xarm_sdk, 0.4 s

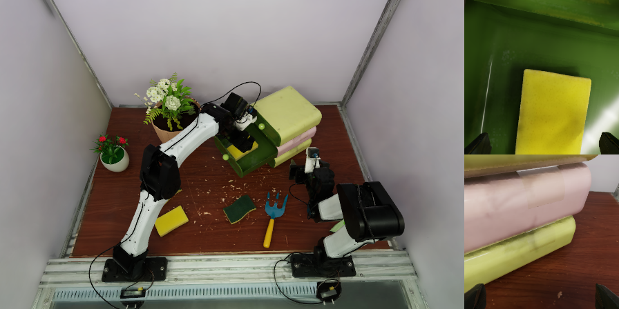R 356 -296 93, 94 0 -34, 1 -100 4, 89. L 433 -53 131, 25 -35 -90, -74 -67 5, 87. Camera -157 -12 920, 56 -1 -83, -2 -100 -1
right.set_servo_cartesian([355.9, -295.6, 92.7, 173.4, -70.2, 6.8])
right.set_gripper_position(850)
left.set_servo_cartesian([433.3, -53.4, 130.9, 176.9, -25.2, -46.5])
left.set_gripper_position(837)

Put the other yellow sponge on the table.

right.set_servo_cartesian([356.0, -295.6, 92.9, 173.4, -70.3, 6.8])
left.set_servo_cartesian([434.5, -55.5, 120.5, 176.9, -25.5, -46.6])
left.set_gripper_position(850)
